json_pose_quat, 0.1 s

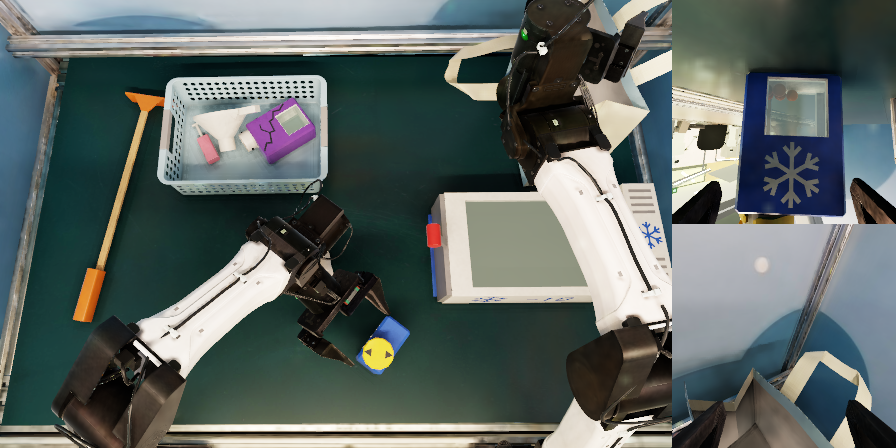R 588 -336 340, 73 -67 -12, -63 -73 28, 87. L 205 -36 95, -52 -63 -58, 79 -61 -5, 92. Camera 150 -1 853, 29 1 -96, 0 -100 -1
{"right": {"position": [0.588, -0.336, 0.340], "rotation": [0.326, 0.728, -0.171, 0.579], "gripper": 0.087}, "left": {"position": [0.205, -0.036, 0.095], "rotation": [0.182, 0.792, 0.402, -0.421], "gripper": 0.092}}

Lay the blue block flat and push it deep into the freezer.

{"right": {"position": [0.574, -0.321, 0.350], "rotation": [0.328, 0.734, -0.165, 0.572], "gripper": 0.088}, "left": {"position": [0.205, -0.044, 0.104], "rotation": [0.206, 0.797, 0.394, -0.409]}}
